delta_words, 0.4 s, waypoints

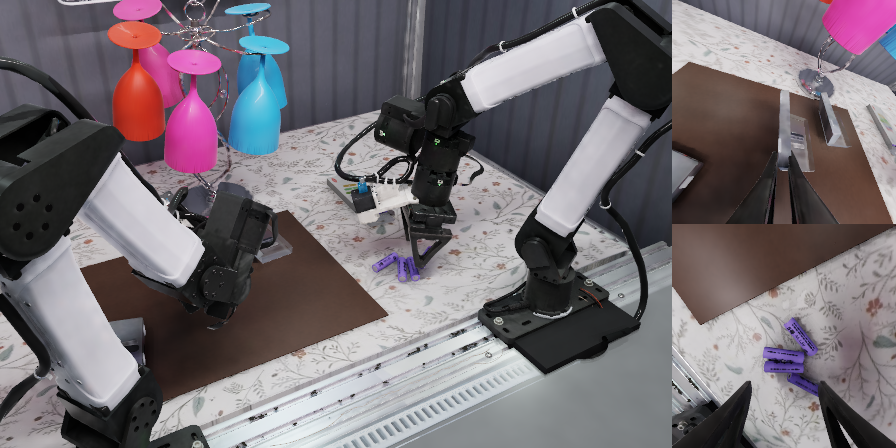R 123 575 840, -17 99 -2, -9 1 100, 67. L -194 545 750, -36 45 81, 79 -31 53, 9. Camera 621, 0 54 84, 100 0 0

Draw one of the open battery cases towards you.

R tipaway 0 close 1 L right 10 down 9 near 44 tipnear 1 ccw 2 tipleft 2 close 5
